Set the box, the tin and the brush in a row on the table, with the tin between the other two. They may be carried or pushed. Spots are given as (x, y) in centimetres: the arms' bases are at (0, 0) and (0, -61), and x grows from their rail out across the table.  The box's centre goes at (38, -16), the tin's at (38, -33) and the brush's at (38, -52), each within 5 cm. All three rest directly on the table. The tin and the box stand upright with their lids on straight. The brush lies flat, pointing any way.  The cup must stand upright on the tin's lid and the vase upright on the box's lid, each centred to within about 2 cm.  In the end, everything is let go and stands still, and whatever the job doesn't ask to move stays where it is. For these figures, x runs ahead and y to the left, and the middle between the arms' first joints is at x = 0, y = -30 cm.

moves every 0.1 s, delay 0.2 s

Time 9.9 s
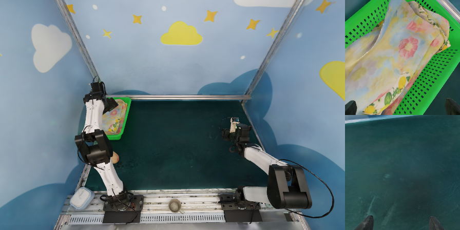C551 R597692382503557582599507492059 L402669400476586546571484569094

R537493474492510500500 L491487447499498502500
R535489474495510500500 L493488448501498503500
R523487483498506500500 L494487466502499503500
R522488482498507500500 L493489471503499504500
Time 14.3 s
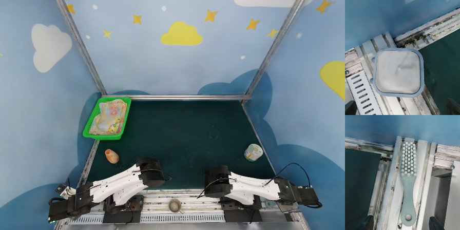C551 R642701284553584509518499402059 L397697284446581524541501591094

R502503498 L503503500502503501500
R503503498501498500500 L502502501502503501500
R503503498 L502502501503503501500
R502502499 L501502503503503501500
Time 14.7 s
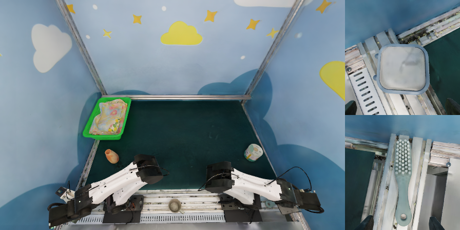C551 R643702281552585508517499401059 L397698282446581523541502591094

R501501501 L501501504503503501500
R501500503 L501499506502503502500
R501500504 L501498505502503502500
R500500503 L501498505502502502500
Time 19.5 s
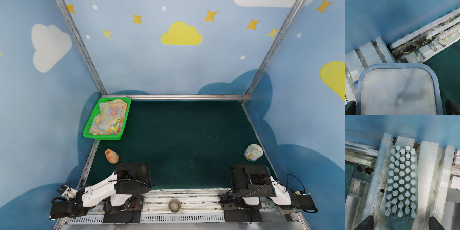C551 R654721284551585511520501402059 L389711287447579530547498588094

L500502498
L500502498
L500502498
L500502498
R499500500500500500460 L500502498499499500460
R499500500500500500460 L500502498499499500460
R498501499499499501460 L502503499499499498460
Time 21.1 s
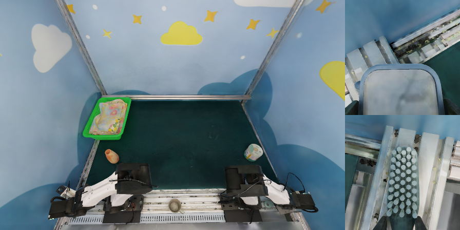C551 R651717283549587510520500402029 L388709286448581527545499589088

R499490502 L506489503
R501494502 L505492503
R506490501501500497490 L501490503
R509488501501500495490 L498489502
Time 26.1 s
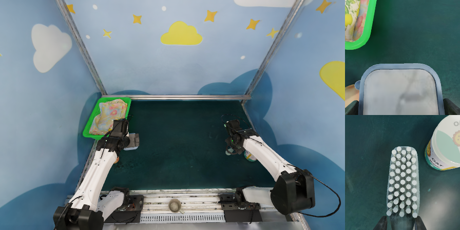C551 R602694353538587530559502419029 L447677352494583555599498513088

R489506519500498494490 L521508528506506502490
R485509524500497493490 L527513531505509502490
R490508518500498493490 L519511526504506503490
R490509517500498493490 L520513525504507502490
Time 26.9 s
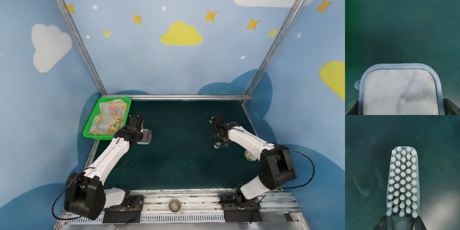C551 R588701367536587533566502425029 L463686365505582557600499494088

R489514515500498493490 L523519521505506502490
R483518519500497493490 L529524523504508502490
R489515514500498493490 L522520518504506502490
R493517510500499493490 L518523516504503501490
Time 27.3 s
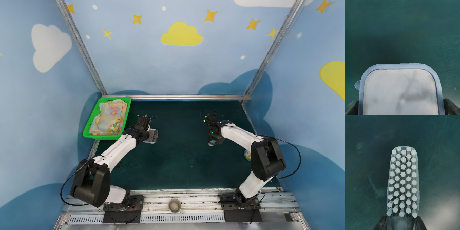C551 R581705374534587535569502427029 L472692370510582556599498485088

R495518508500500493490 L515522515505502501490
R495521508500500493490 L515527513504501501490
R496521506500500493490 L511529509502501502490
R499516505500500493490 L508524507502500502490
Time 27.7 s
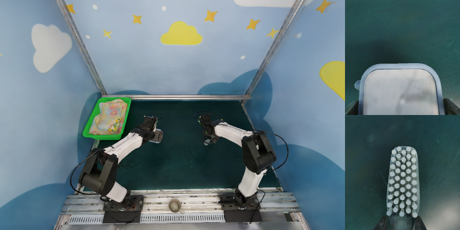C551 R575711378533587536571502429029 L479698374514581556598498478088

R503513503501500493490 L503519506503499502490
R506512501501500493490 L500518504503498502490
R508512498500500493490 L497519502502497502490
R510514494499501492490 L495519501502497502490
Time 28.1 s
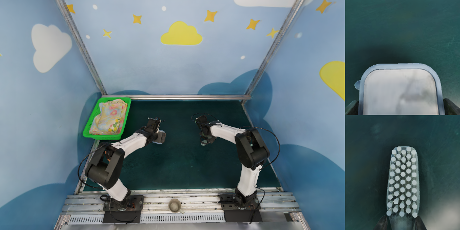C551 R572716380533587537571503430029 L483704376516581556597498476088

R511514491497501492490 L495515501502497502490
R512516489496501491490 L495514501502497503490
R512517488496500491490 L495515502501497503490
R512516488496500491490 L495515501501497503490
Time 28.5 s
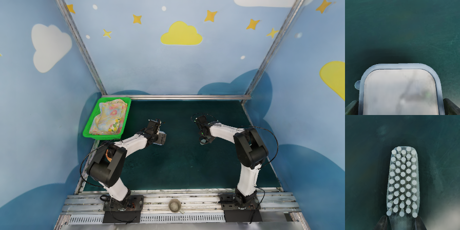C551 R571717382532587539571506430029 L483707376516581557597498475088

R513515488496500491490 L494515500500497503490
R512513489497500491490 L493514499501497503490
R512511488497500491490 L494512499501497503490
R513511488496500491490 L493511499501497503490
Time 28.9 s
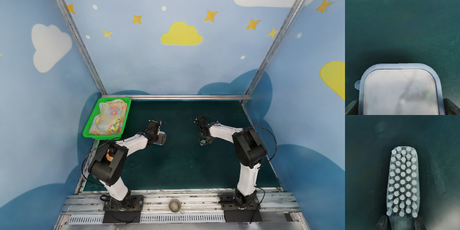C551 R571719382532587539571506430029 L484708377516580557597498475088

R513510488496500491490 L493510499500497503490
R513510488496500491490 L494510499500497503490
R513510488496500491490 L493510499500497503490
R511508489496500492490 L494509499500497503490
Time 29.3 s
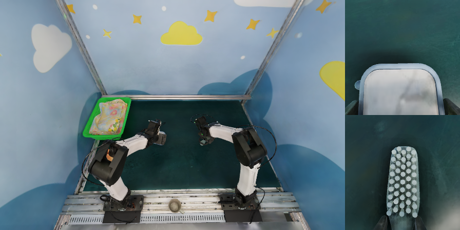C551 R571720382532586539571506430029 L484709377517580558597498475088

R508504492497500494490 L495506499500498502490
R505502495498500496490 L497503500
R504501496 L497503500
R503501497 L497503499
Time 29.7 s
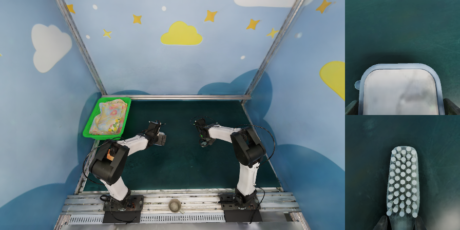C551 R573722381537585538571501429029 L483710376515580558597499476088

R502502497 L497503499
R502502497 L497503499
R502502497 L498503499
R502502497 L498503499
R502502497 L499503499
R502502497 L498503499
R501501497 L499503499
R501501498 L499503499
R501501498 L499503498
L499503499
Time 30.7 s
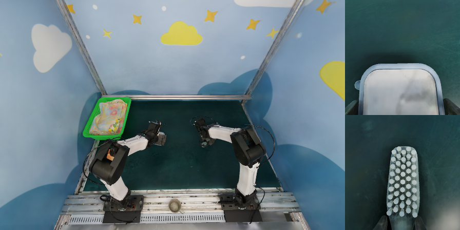C551 R574722380538585537571500429029 L483711377514580558597500477088

L499502499
L499502499
R500501499500500501526 L499502499499500501514
R500501499500500501526 L499502499500500501508
R500501499500500501523 L499502499500500501507
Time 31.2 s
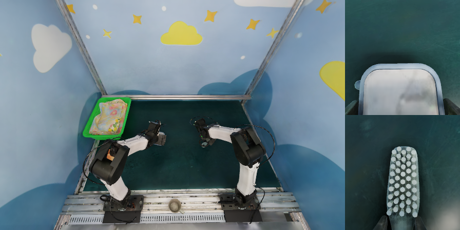C551 R574722380538585537571499430030 L483711377514580558597500477088

R496501503501500503500 L500502498
R495501504501500503500 L500502498
R495501504502500503500 L500502498
R495486504502500503540 L499497497
R495471504501500503540 L499491497
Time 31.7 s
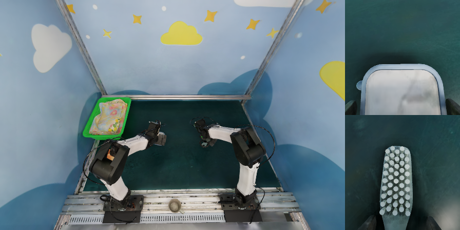C551 R576722379541584536571496429054 L482711377513580559597501478094

R495465504501500503522 L499488497
R501452498504499503500 L497466493
R509441492507499502500 L495443490499499500500
R516444485508498502500 L488435484500497499500
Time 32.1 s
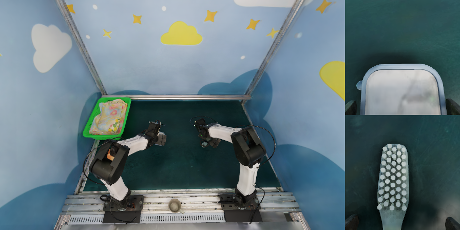C551 R576720377541585532571493430093 L482711377513580559598501478094

R521456480507498500500 L484431483503494497500
R526470478505498499500 L480441477503493497500
R518479487504498498500 L484459482501494498500
R518479490505498499500 L481464482502493497500
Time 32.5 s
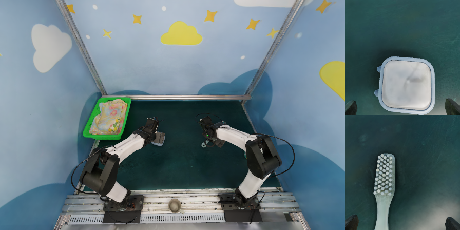C551 R580707371538585537573497431093 L478697372509581557598502481094

R519477490507497499500 L477463481503491497500
R525476485508497499500 L472459477504489496500
R518476493509498499500 L479464481504491496500
R517477495510498499500 L477472478503491497500
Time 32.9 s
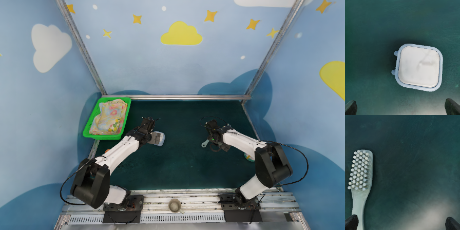C551 R587706364540585536574493433093 L472691366503582557599504489094

R519480494509497499500 L473478475501490497500
R526480487509497498500 L466477471502488497500
R519479495510498499500 L475477477503491497500
R518479496510497499500 L475480477503490497500
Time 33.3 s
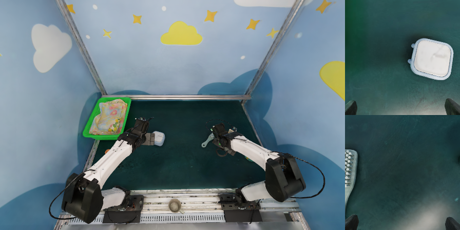C551 R593703357540583538576493435093 L463685360497582557600503500094

R520482495510497499500 L473484475502490497500
R526482489509497499500 L466485471502487497500
R517482495509497500500 L475484477503491497500
R516482497509496499500 L476486477504491498500
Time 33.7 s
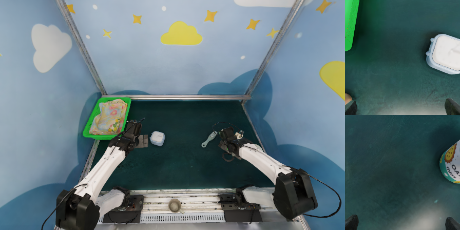C551 R601702352541582541577494436093 L454682354490582557599503512094

R518484495509495499500 L473490475503491498500
R525485490509496499500 L466492471503489498500
R517483496509496500500 L476489478504492498500
R516483498509494499500 L479491479504494498500
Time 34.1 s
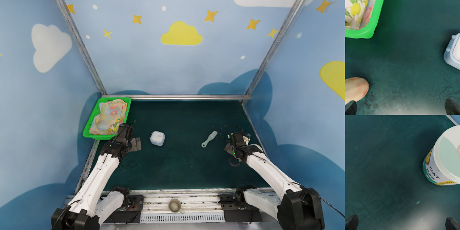C551 R608700346541580544578495437093 L444681347483582555597503525094

R518484496508494499500 L478495478503495498500
R523485491509495499500 L473497475503494497500
R516483497509494499500 L482494480503497497500
R511484499508493498500 L489494484504500497500
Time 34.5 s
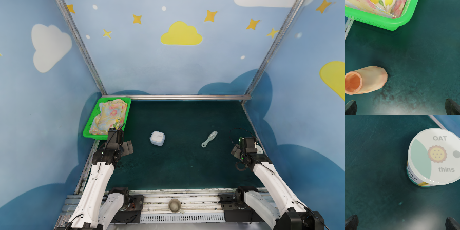C551 R616699341541579546578496438093 L433682340475581552592504538094

R509485501507493498500 L493495488504502498500
R510486500507495499500 L493495488504502498500
R510486501507495499500 L494493490505503498500
R505485505507495498500 L500492495505504498500
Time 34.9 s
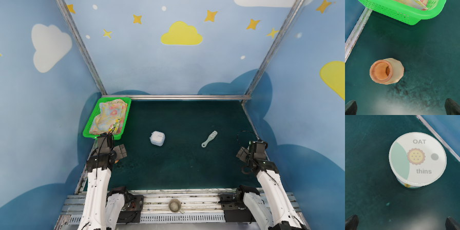C551 R621698337540578549580497440093 L425683334472582549589503545094

R503486505507495498500 L502492497505505499500
R503486505507496498500 L504491498506505499500
R505486504507497498500 L502491497506504499500
R506486503507498498500 L500491497506503499500
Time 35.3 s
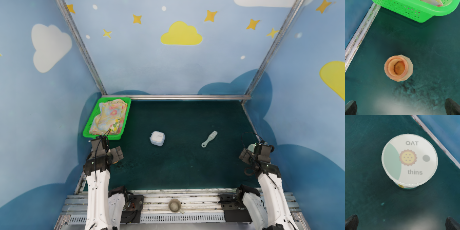C551 R623697336539577551581498442093 L422684332471583548588503547094

R505486504507498498500 L502490498506504499500
R504486504507498498500 L503491499506504499500
R504486505507498498500 L503490499506504499500
R504486506507498498500 L504490500506504499500
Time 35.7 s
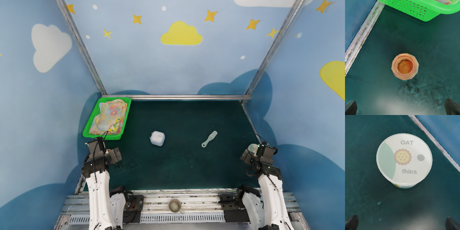C551 R625697334538577551581498442094 L420685330470583548587503549094

R503486507507499498500 L506489502506505499500
R502486507507499498500 L508489503506505500500
R502485507508499498500 L508489503506505500500
R502486507507499498500 L507489502506504500500
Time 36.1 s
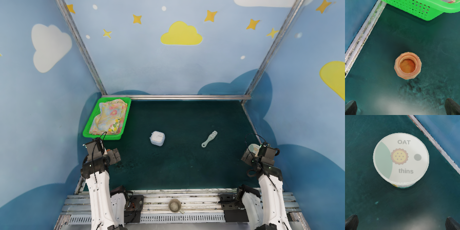C551 R625697334538577551582498442094 L419685329471583548587503549094

R502485507507499498500 L506489502506504500500
R502487507506499498500 L506491502505503499500
R502489507505500498500 L505494502503502499500
R502490506505500498500 L502496502
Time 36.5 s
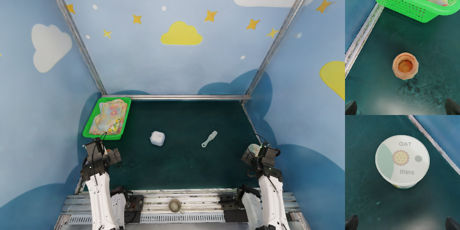C551 R625697334538576553582499443094 L420683329471581551588502547094

R502491505504500498500 L501497502
R502493503 L499496501
R501496502 L499496501
R501497501 L499496501
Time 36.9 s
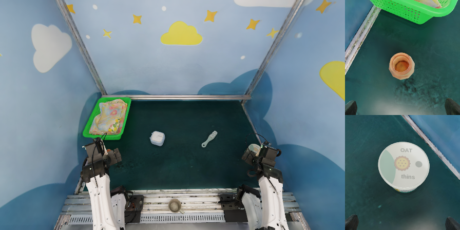C551 R626695335539574555582500443094 L421683329473581553589500546094

R500497501 L499497501
R500498501 L499498501
hold
hold
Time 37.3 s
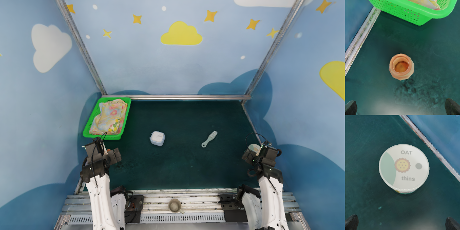C551 R626694335539573556582500443094 L421682329473580553589500546094

hold
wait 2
R506511508 L497513507
R513522516 L495525513
R514528518 L495531516
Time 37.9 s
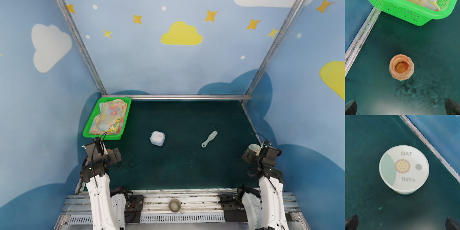C551 R626694336539573556582500443094 L421682330473580553589500546094

R515536519 L494533517
R514532521 L492525518503500502500
R513526520 L491518517504499502500
R512522518 L492515515504499502500
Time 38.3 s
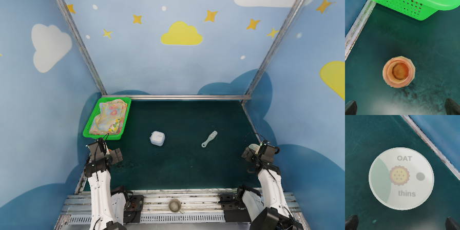C551 R630702341539575554582500442094 L420691333474582551589500545094

R510518514 L493513513503499502500
R509515513 L494514510503500502500
R506516509 L495512508
R504517505 L496511506
